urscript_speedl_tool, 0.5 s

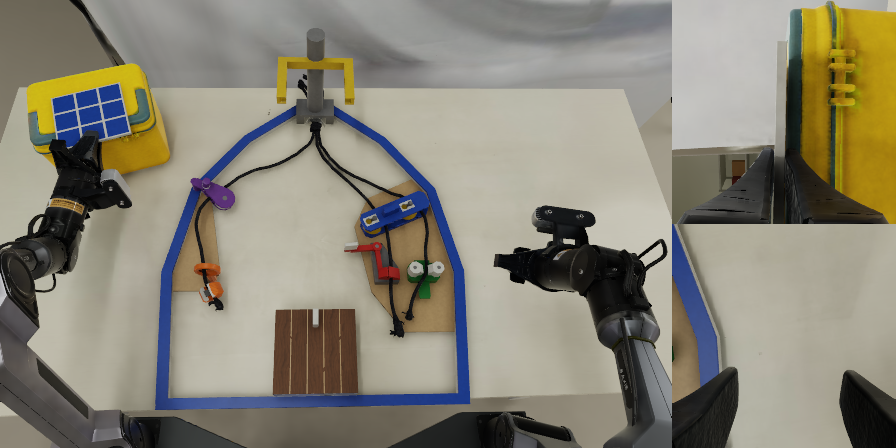R 360 711 260, 6 94 35, 98 1 -18, 54. L -398 698 482, 5 2 100, 0 100 -2, 5. Camera 857, 4 90 42, 100 -5 0

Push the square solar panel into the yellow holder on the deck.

speedl(in_tool([0.000, 0.000, 0.000, 0.00, 0.00, 0.00]), a=5) # right
rq_move(114) # right
speedl(in_tool([0.145, -0.046, 0.036, 0.05, 0.14, 0.01]), a=5) # left
rq_move(255) # left
